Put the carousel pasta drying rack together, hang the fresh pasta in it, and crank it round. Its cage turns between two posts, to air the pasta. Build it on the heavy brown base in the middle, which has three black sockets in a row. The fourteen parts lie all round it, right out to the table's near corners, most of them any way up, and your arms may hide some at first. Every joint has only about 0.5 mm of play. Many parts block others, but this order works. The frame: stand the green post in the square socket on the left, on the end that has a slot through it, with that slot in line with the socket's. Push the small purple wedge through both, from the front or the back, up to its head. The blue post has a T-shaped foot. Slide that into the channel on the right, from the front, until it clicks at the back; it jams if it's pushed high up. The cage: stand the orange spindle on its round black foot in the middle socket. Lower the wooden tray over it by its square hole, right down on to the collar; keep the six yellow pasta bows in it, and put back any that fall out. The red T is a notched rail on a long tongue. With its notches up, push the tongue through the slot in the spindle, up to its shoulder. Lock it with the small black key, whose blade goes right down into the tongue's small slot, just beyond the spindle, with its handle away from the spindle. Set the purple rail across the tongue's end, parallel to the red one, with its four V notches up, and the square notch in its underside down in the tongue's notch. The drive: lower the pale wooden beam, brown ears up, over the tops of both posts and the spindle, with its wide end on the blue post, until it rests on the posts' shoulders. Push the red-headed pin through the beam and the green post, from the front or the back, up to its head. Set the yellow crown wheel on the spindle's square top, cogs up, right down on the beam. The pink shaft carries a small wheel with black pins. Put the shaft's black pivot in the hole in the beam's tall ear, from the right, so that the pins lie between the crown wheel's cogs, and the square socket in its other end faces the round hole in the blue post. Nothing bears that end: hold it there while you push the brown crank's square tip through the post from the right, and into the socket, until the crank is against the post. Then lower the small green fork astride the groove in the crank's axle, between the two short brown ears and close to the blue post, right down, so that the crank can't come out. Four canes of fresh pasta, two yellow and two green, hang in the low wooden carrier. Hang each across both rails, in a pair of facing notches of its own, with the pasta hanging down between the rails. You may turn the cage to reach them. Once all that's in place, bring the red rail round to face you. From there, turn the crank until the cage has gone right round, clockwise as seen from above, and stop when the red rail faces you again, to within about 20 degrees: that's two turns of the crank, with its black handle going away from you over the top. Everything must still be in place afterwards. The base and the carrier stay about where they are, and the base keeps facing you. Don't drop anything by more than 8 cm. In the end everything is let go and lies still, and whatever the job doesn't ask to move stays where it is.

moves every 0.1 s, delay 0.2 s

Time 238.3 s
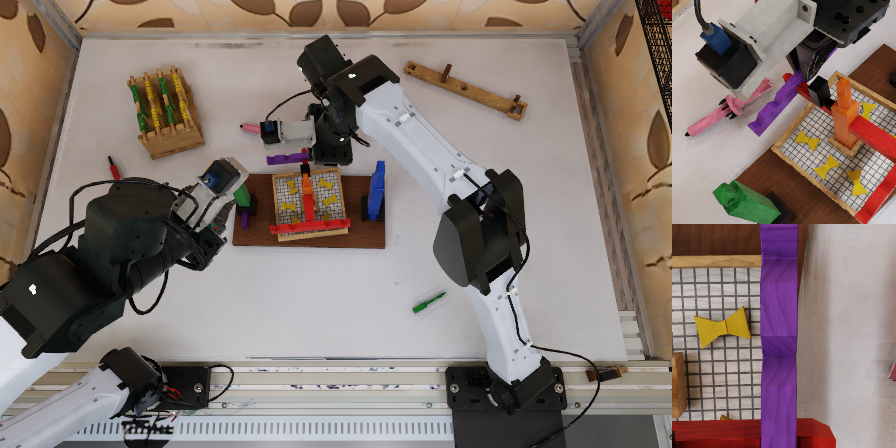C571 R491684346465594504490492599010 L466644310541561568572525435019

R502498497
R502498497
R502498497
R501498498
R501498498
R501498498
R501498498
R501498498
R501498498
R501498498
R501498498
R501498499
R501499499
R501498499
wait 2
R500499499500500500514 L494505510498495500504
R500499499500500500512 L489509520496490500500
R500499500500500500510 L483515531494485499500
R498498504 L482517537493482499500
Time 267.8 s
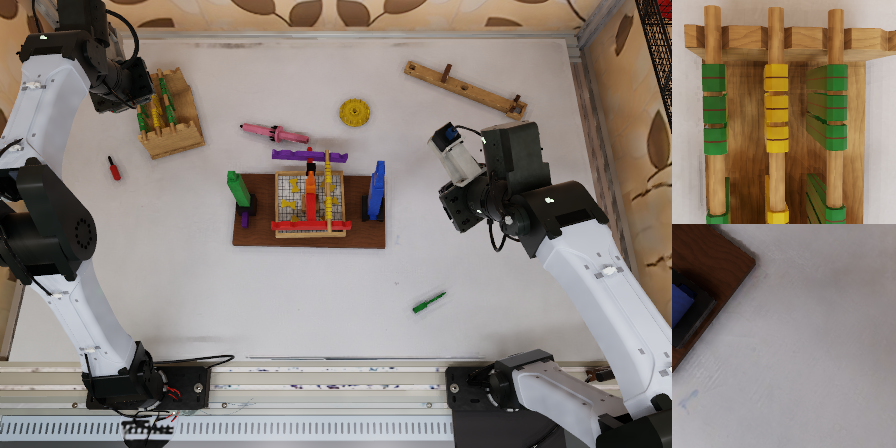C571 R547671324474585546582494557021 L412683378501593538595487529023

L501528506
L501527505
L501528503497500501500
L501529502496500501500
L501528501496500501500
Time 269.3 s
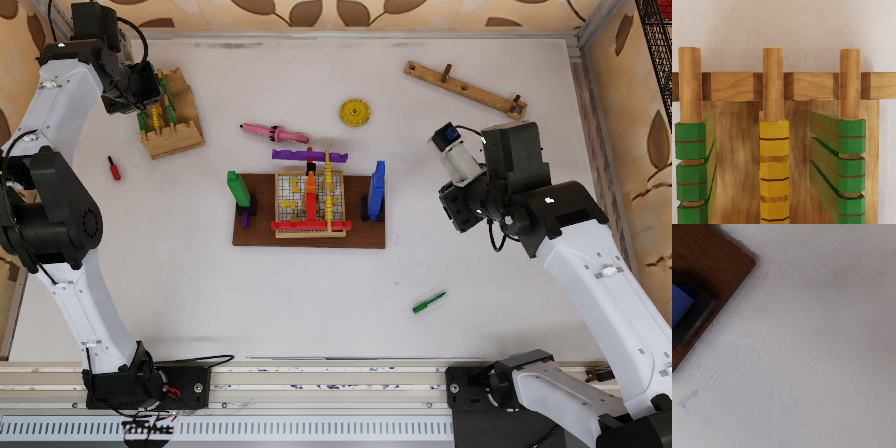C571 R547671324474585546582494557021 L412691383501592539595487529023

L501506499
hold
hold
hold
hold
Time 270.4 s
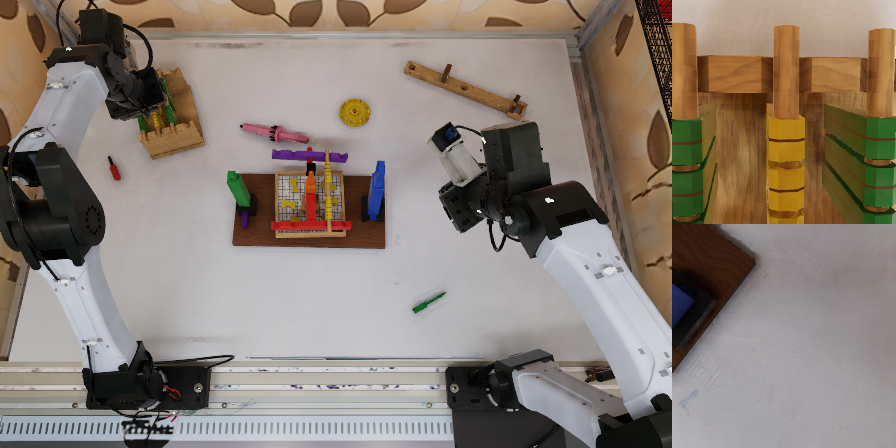C571 R547671324474585546582494557021 L412695382500593536595488530009

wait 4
L500490500
L500481500
L501469500
L500461499
L501458496
L501458493
L509459486497501501492
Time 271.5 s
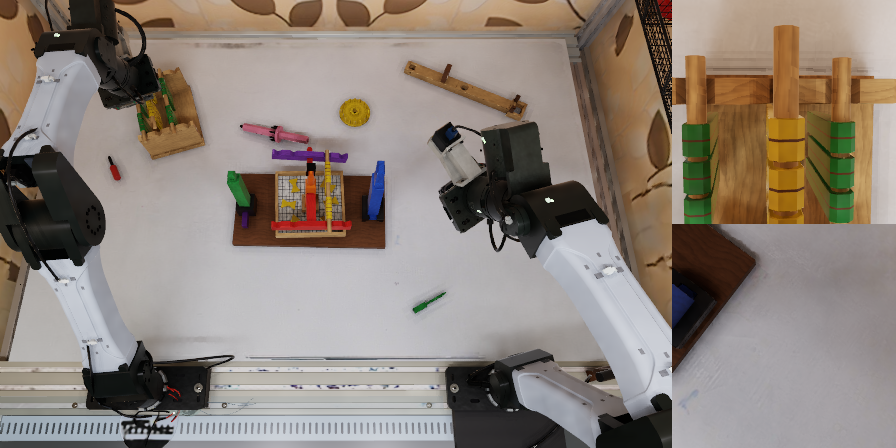C571 R547671324474585546582494557021 L412684383500592538595488530009

L516461480496502501492
L529463469495503501492
L537457464496503501492
L542450459499504502492
L542439458502503502492
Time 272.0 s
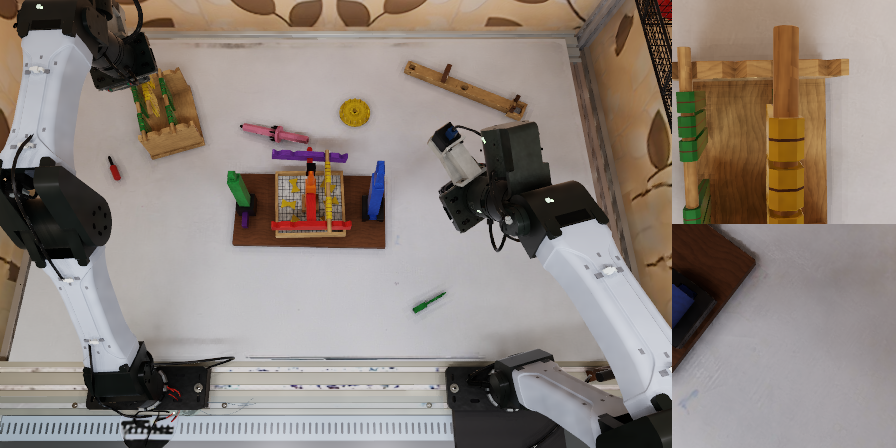C571 R547671324474585546582494557021 L420672379501594534596490526009

L537440460505502502492
L531449463504501502492
L526461466503500502492
L513475475
L515479476501499502492
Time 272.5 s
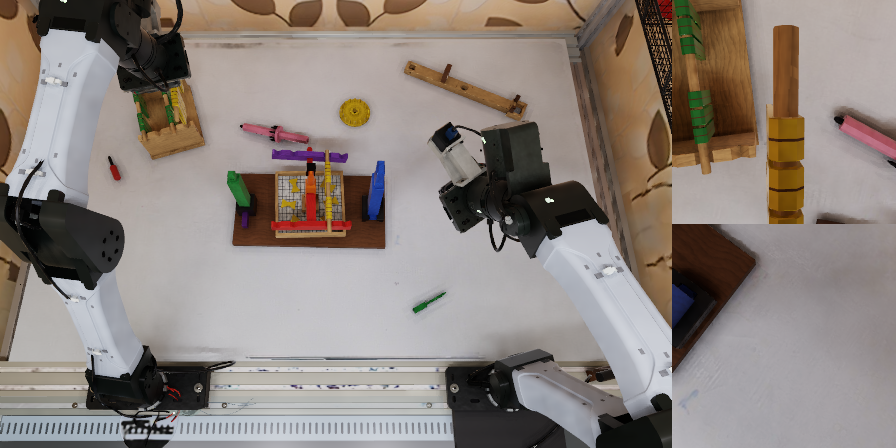C571 R547671324474585546582494557021 L439656367501593536598492518009

L518479473502500502492
L524476469502501502492
L518477473
L518479474503500501492
L518484473503499501492
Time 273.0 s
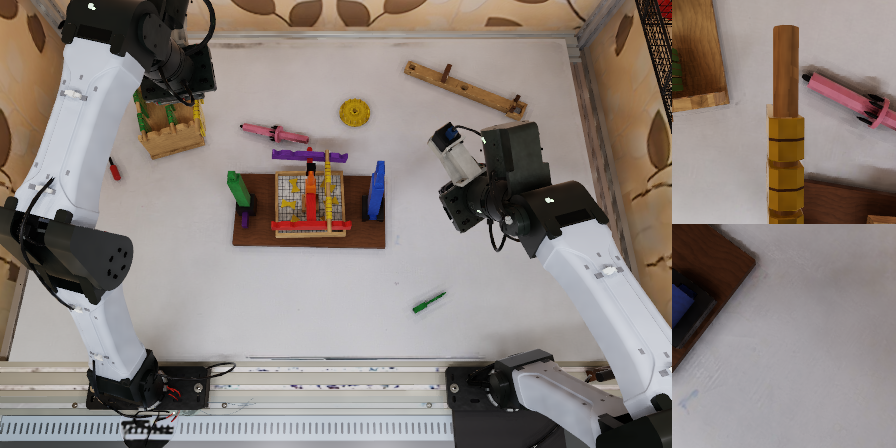C571 R547671324474585546582494557021 L450653359501594534599494513009

L523487469502500502492
L518486476503500501492
L518488477504500501492
L517493476504499501492
L522495473504499501492
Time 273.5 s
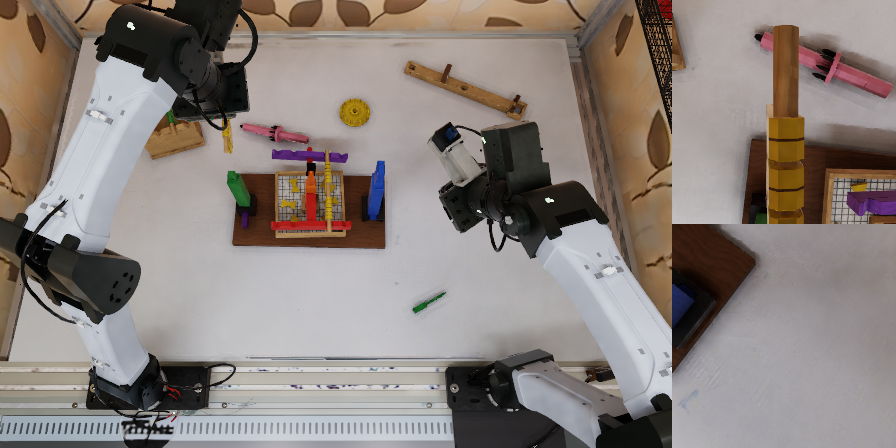C571 R547671324474585546582494557021 L462652350501594534600496509009

L518491481505500500492
L519493484506500499492
L519497483506499500492
L521501480505499500492
L527503478506500499492
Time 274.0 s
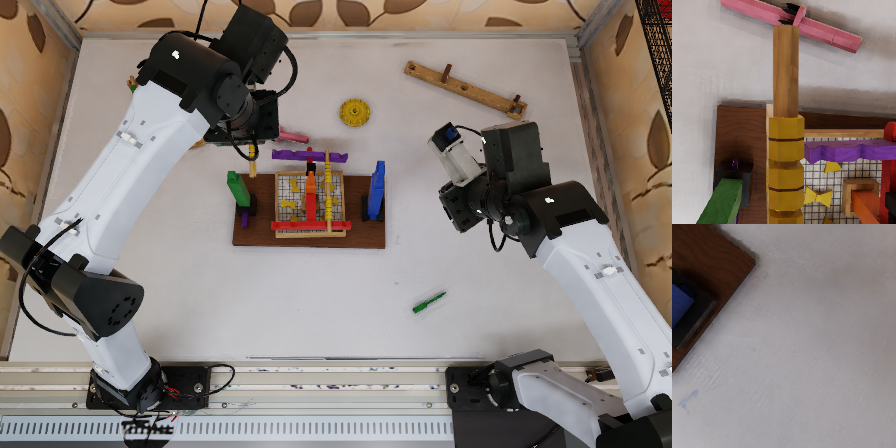C571 R547671324474585546582494557021 L471656342499594533600499506009

L524504481506500499492
L516501486506499499492
L512498491506498498492
L508497494506498498492
L506497494506498498492
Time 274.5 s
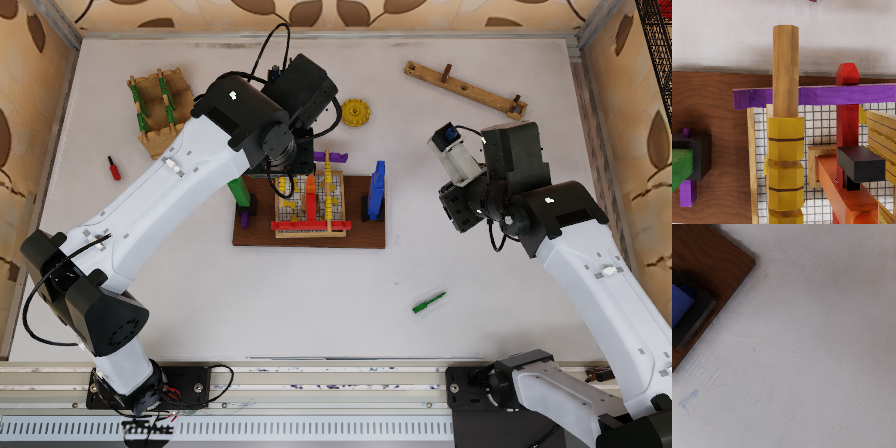C571 R547671324474585546582494557021 L483663333499594533600501501009

L503494496506498498492
L501493498506498498492
L499492499505498498492
L497493499505498498492
L497493499505498498492
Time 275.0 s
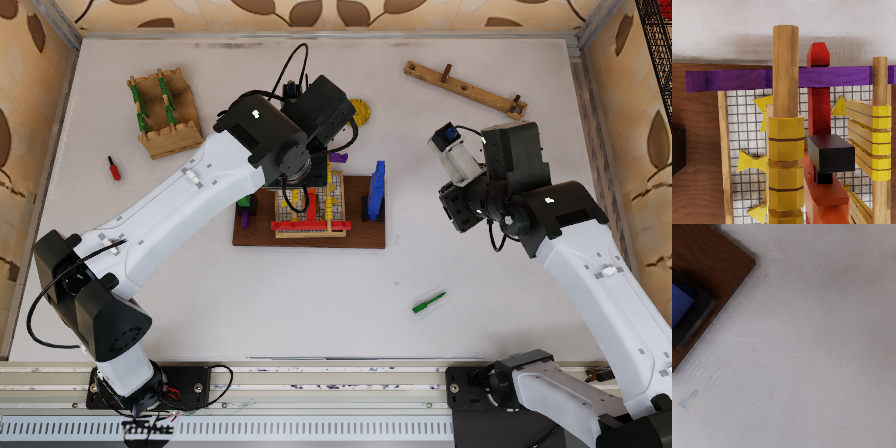C571 R547671324474585546582494557021 L486667331499594534600501500009

L495494500505498498492
L494494501505498498492
L494491501505498498492
L494488502505498498492
L495486502505498498492
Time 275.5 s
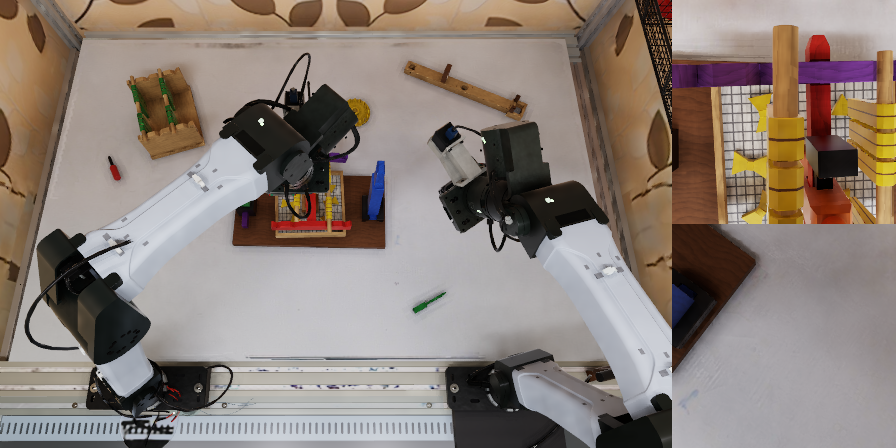C571 R547671324474585546582494557021 L487670330498594534600502500009

L494486501504498498492
L494486501504498498492
L494487500504498498492
L494488501504499499492
L495493501
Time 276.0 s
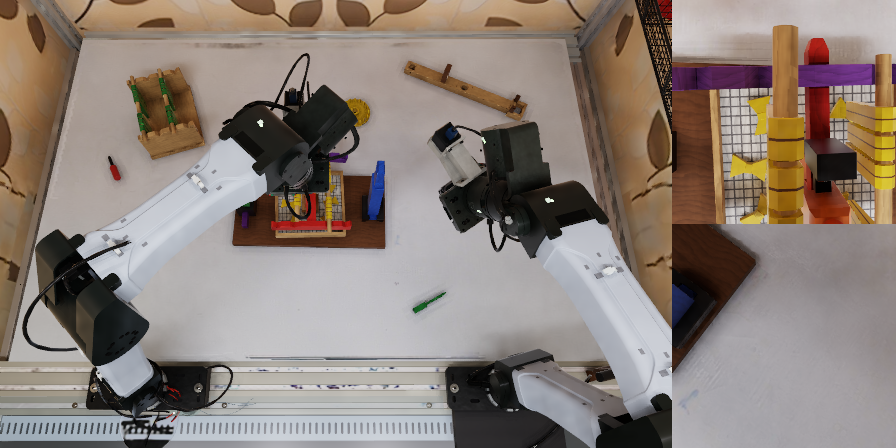C571 R547671324474585546582494557021 L487669331499593536600500501009

L498498501
L499503500
L500503500
L500503500
hold
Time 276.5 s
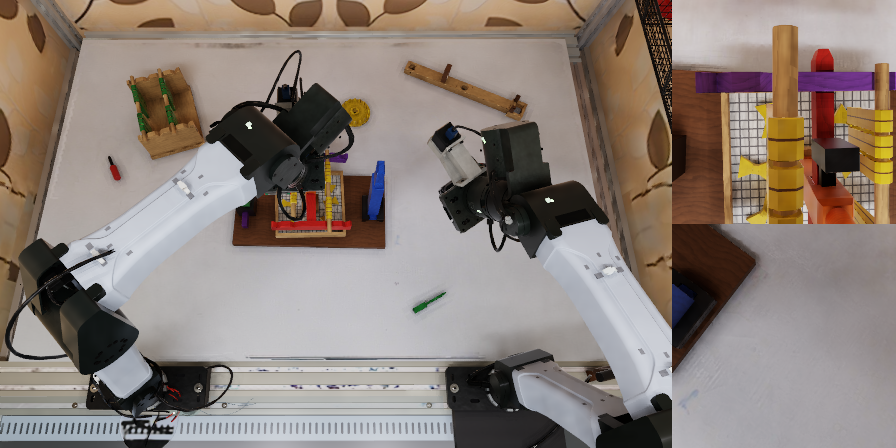C571 R547671324474585546582494557021 L485666331500592538600500502009

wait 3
L500503501
L500505501
L500509501498499500492
L500511501
L500515501
L500518501498499501492
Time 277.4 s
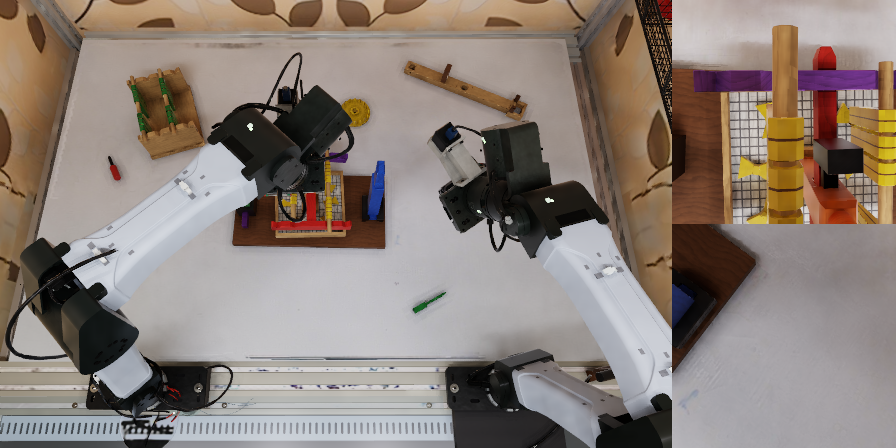C571 R547671324474585546582494557021 L485668331499592538600500502009

L499522502
L500522503
L500518503
L500516503
L501513504
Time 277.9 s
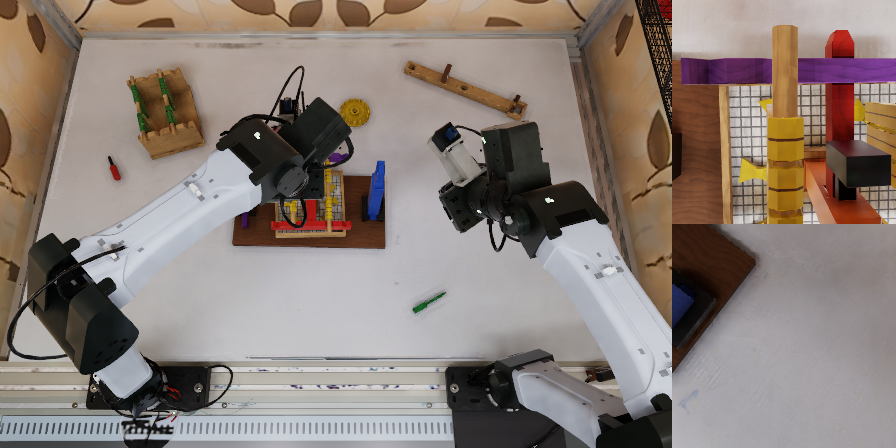C571 R547671324474585546582494557021 L484675330497593536600502502009

L500515503
L500513503
L500510504
L500509504
L500509503
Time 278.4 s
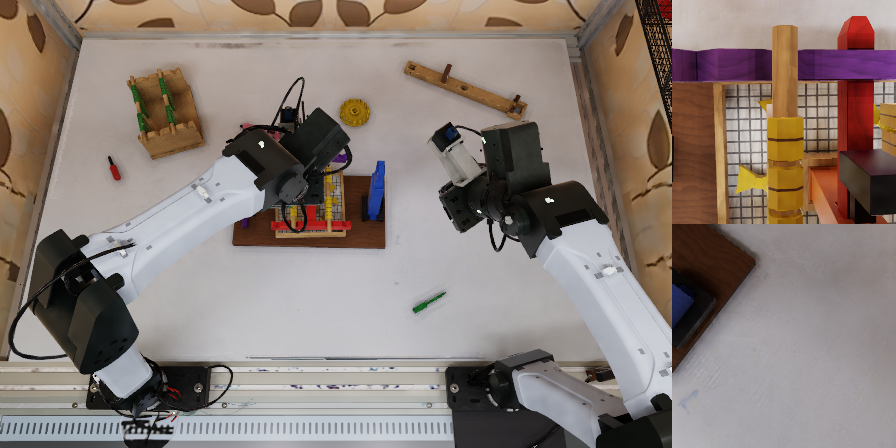C571 R547671324474585546582494557021 L484680330498593537600502502009

L500509502
L500508502
L500507501
L500505501
L499504501
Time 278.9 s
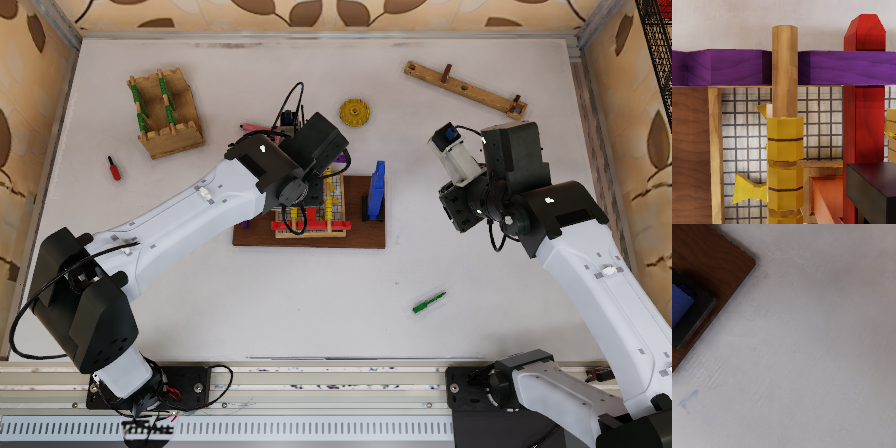C571 R547671324474585546582494557021 L484682330498593537600501502009

L499503501
L499502501
L499502501
L499502501
L500502501
L500502500
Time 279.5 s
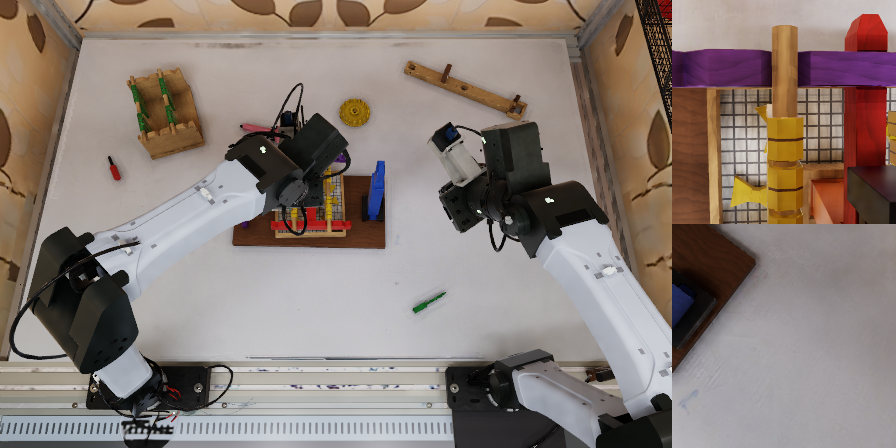C571 R547671324474585546582494557021 L484683331498593537600501503009

L501502499
L501502499
L501502499
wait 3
L500501500499501500514
L500501500499501500510
L500501500499501500508
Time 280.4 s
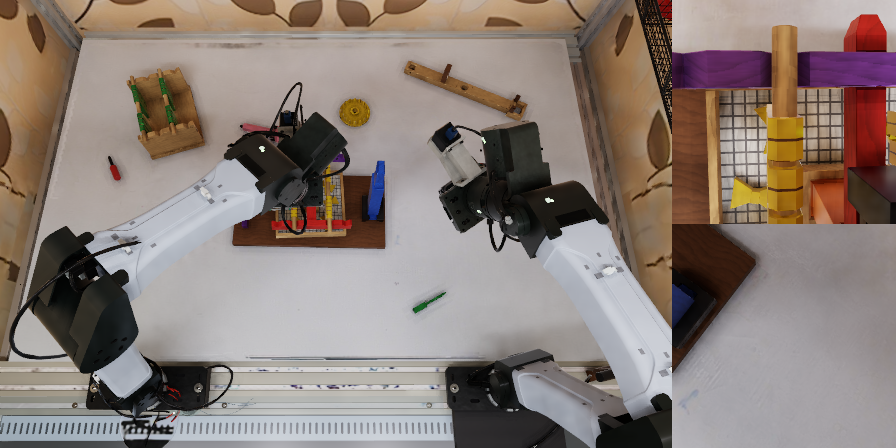C571 R547671324474585546582494557021 L484683331499593537600500503010

hold
hold
hold
hold
hold
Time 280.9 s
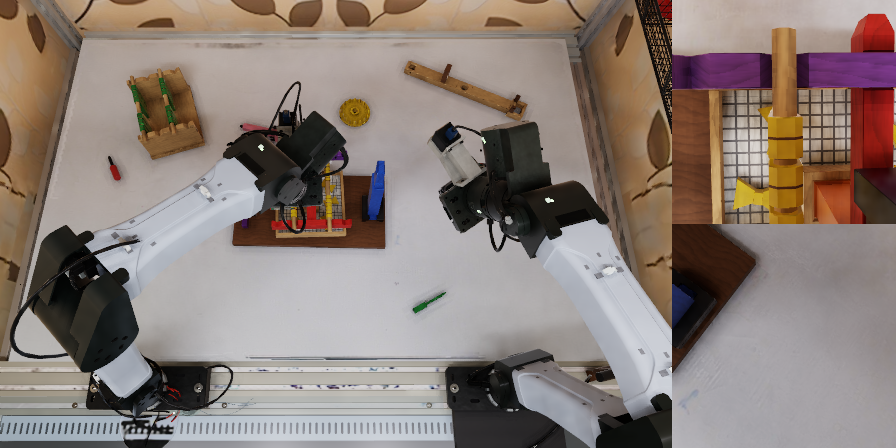C571 R547671324474585546582494557021 L484683331498593536600501503019

hold
L502493492
L503485484501500500500
L502476475
L502466469
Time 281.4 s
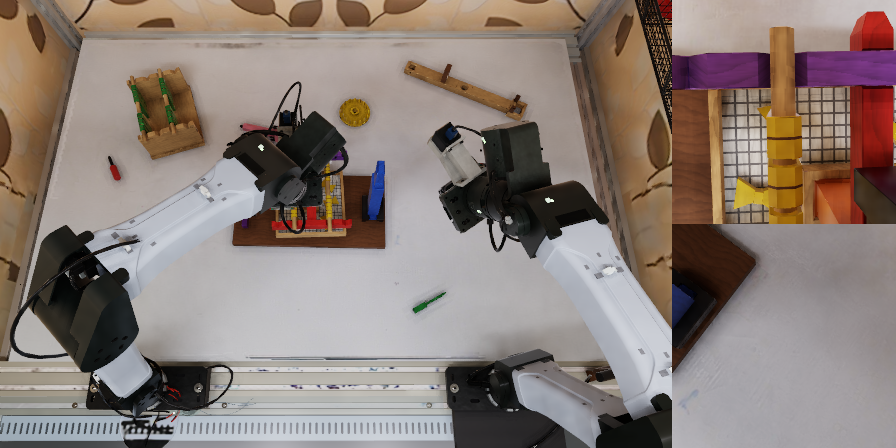C571 R547671324474585546582494557021 L484683330498594535600502502019

L494454476504497497500
L484447487506495496500
L467445506508492495500
L454447520509491496500
L450455526509491497500
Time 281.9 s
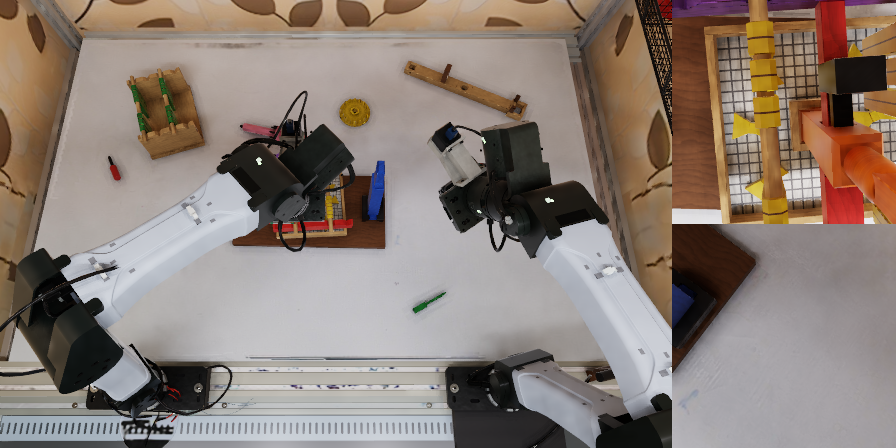C571 R547671324474585546582494557021 L484672322500593537600499501018

L454463525509493497500
L460468521508495498500
L474476513506498498500
L474478515507498497500
L472480518508497496500
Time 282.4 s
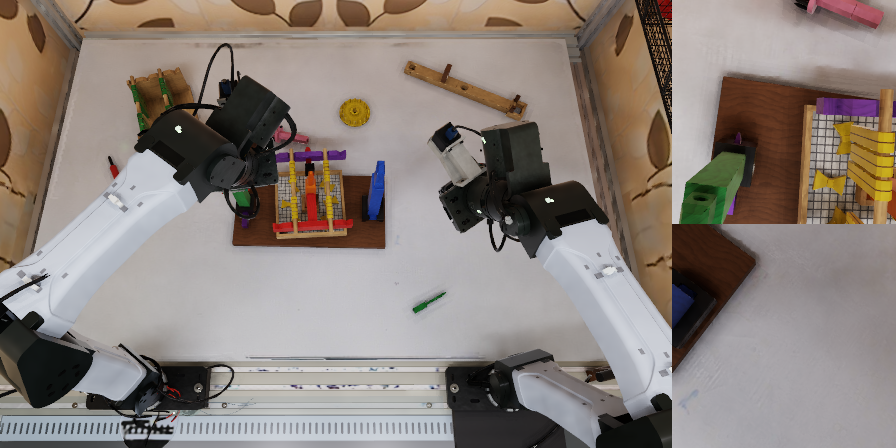C571 R547671324474585546582494557021 L466661333498590543599496513018

L465478523510496495500
L473481518510497496500
L475488517510498496500
L474493520510498496500
L469496524510497495500
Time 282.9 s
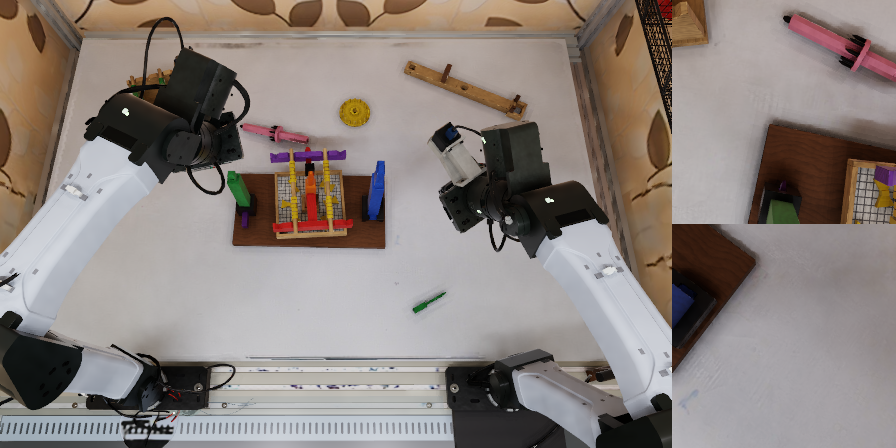C571 R547671324474585546582494557021 L455658340498588548598493518018

L475492521510497496500
L478494520511498496500
L478497522512498496500
L472502525512497495500
L477496521511497496500
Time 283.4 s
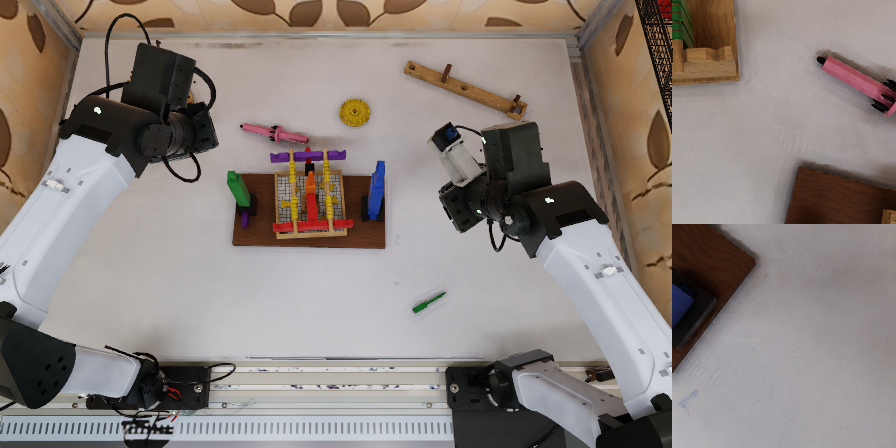C571 R547671324474585546582494557021 L444663347499586551597489521018

L480498522512498496500
L481503523512498496500
L476511525511497496500
L472513526511496496500
L476513527511497497500
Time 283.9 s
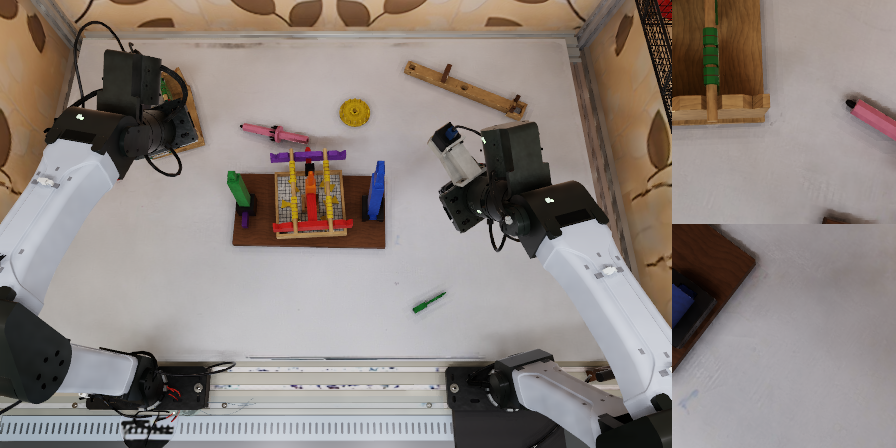C571 R547671324474585546582494557021 L433669353499583556595484526018

L482514525510498497500
L489508520509499498500
L491504517509499498500
L492502515508499498500
L491504513507499499500
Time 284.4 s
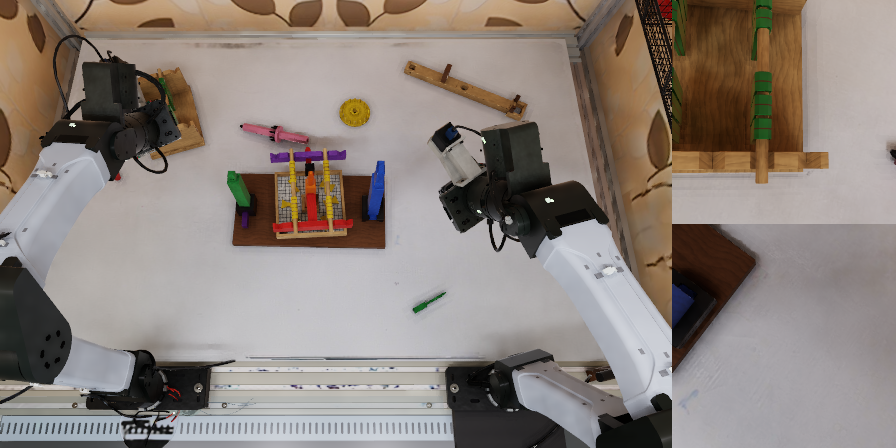C571 R547671324474585546582494557021 L425676360498579561593480529018

L491505511506499499500
L493505509505499499500
L495501508505499499500
L495500508505499500500
L494501507505499500500
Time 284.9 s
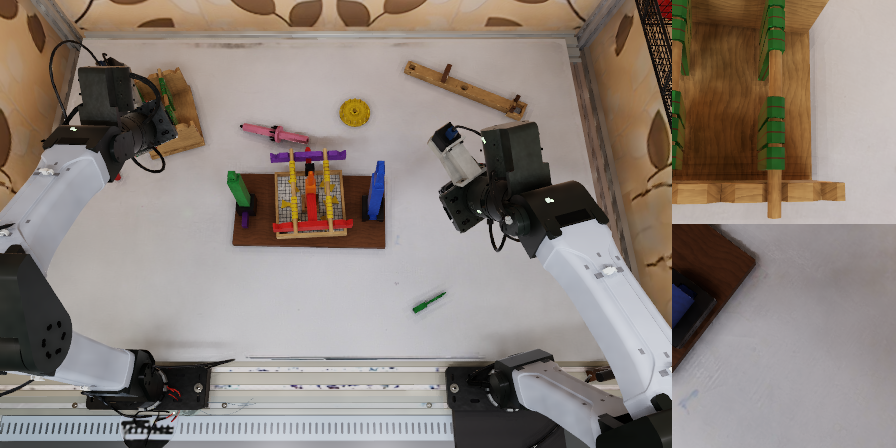C571 R547671324474585546582494557021 L423679362499577563593477529018

L493503507505499500500
L493504506504499499500
L495501505504499499500
L497498505504499500500
L498497504504499500500
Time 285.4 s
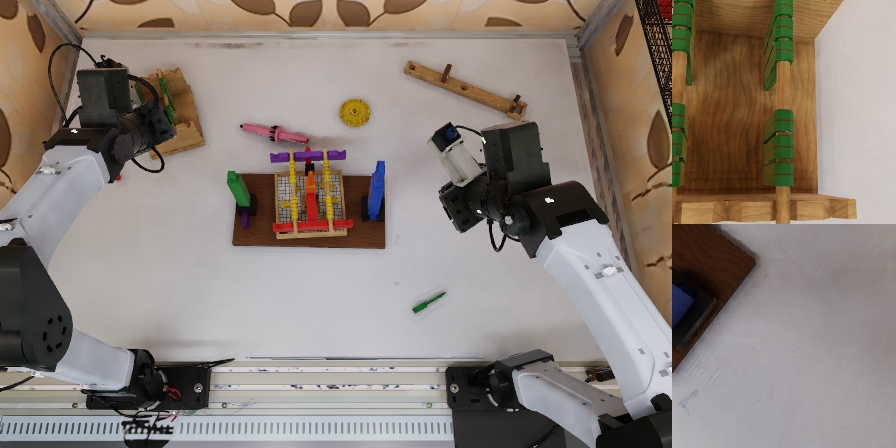C571 R547671324474585546582494557021 L421681364499577564593477530018

L498497503503499500500
L498498503503499500500
L498498502
L498498502
L498497501
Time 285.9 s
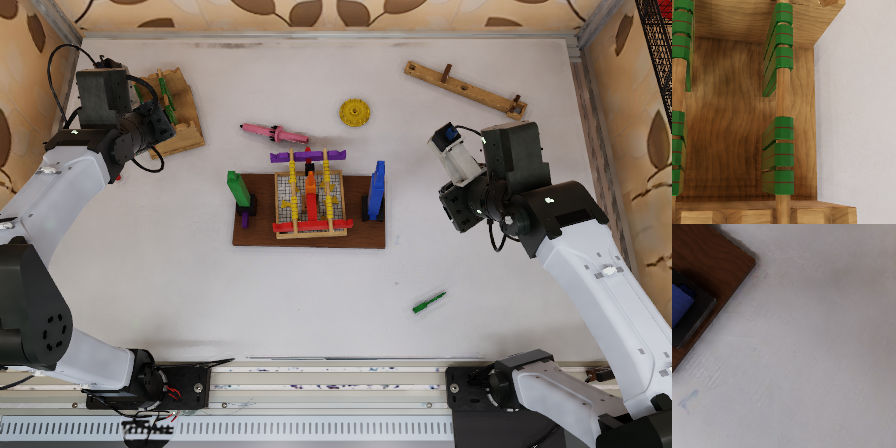C571 R547671324474585546582494557021 L421681364499575566593476529018

L499497501
L499498500
hold
hold
hold
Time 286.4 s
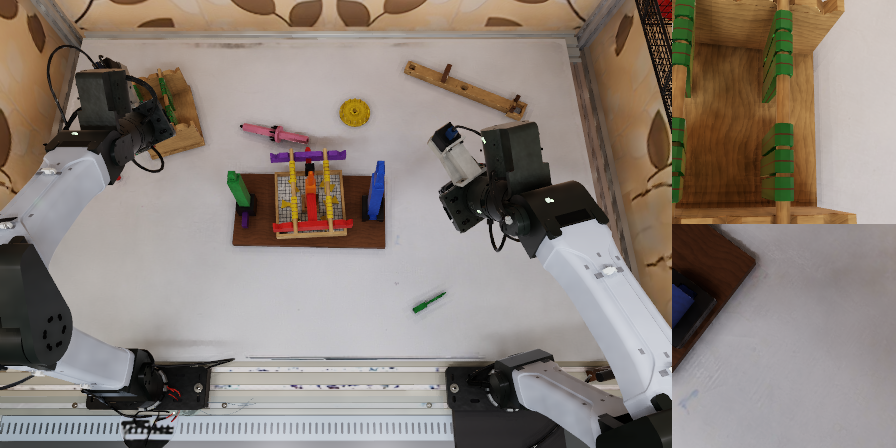C571 R547671324474585546582494557021 L421680365499575567593476529018

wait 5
L498502509496501499505
L497506519493502498505
L495510532489503498500
L495517535486505497500
L498519521486505498500
L501523512488505499500
L503524507489504499500
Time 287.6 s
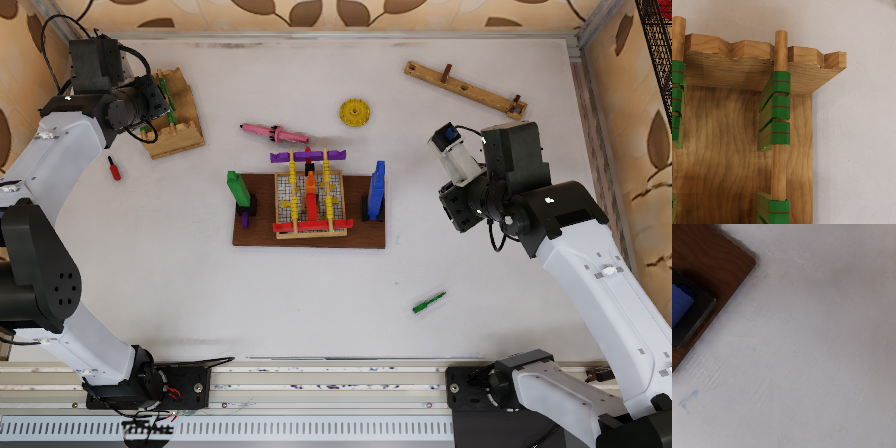C571 R547671324474585546582494557021 L418681378501579561592475530023

L503521508492504499500
L504521508494503500500
L504520505495503500500
L504517506497502501500
L504515508498502501500
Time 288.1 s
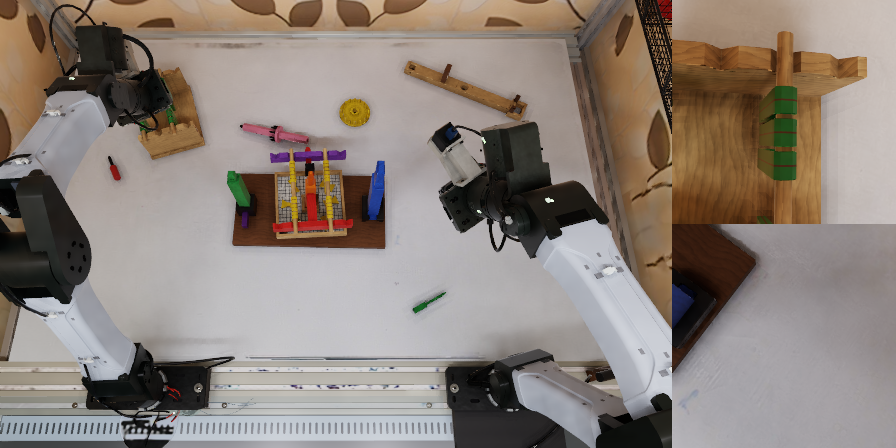C571 R547671324474585546582494557021 L418687380503583555592476531023

L504514508
L503513510
L503509510
L503508510
L503508511
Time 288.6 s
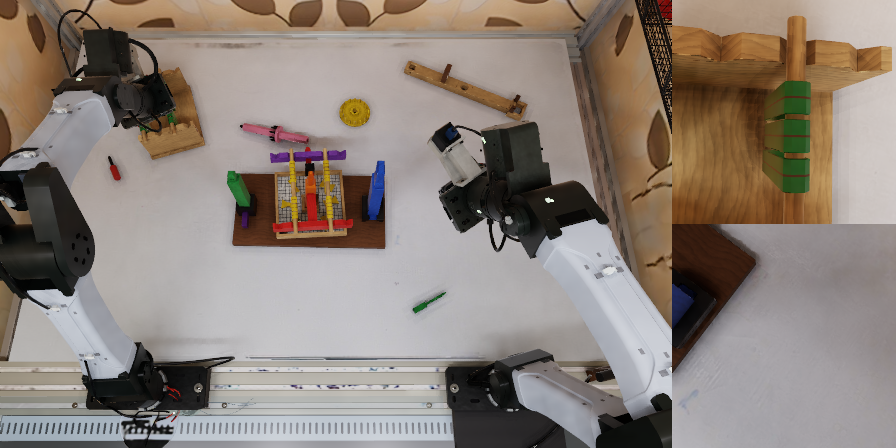C571 R547671324474585546582494557021 L418691381504585553592477531023

L503507510
L503507508
L503506506
L503505506
L503505506
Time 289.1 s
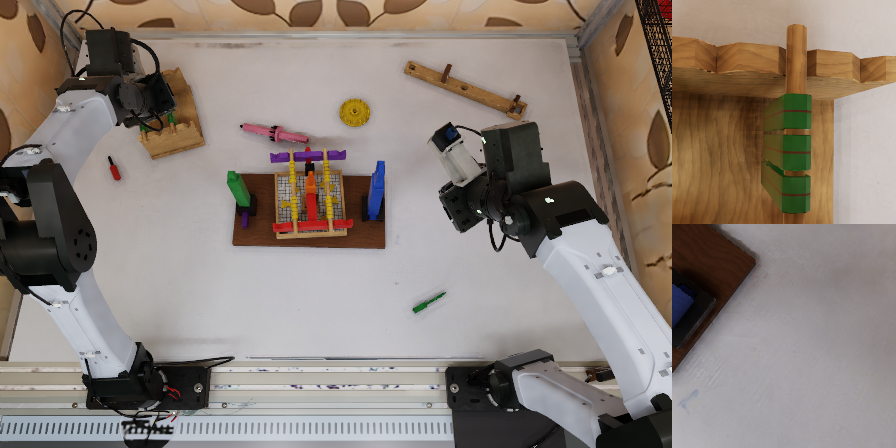C571 R547671324474585546582494557021 L418692382503584554592476531023

L503505506
L503505505
L503503502
L503501501
L502499501
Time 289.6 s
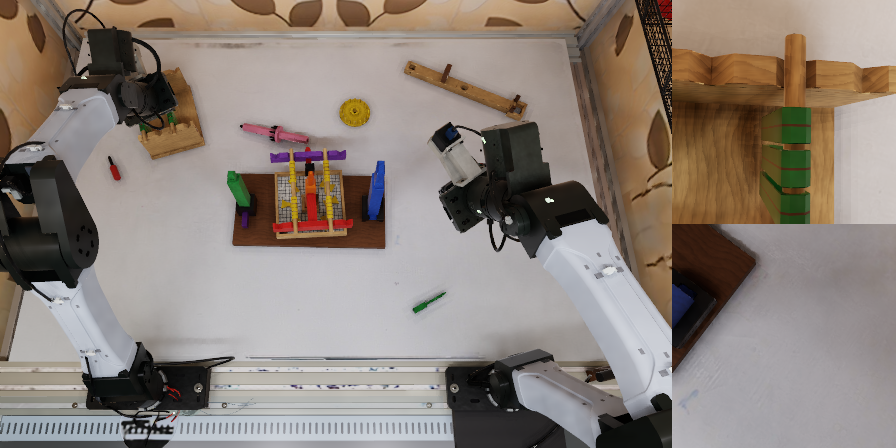C571 R547671324474585546582494557021 L418694383504584553592477531023

hold
hold
hold
hold
L500500500500500500477
L500500500500500500477
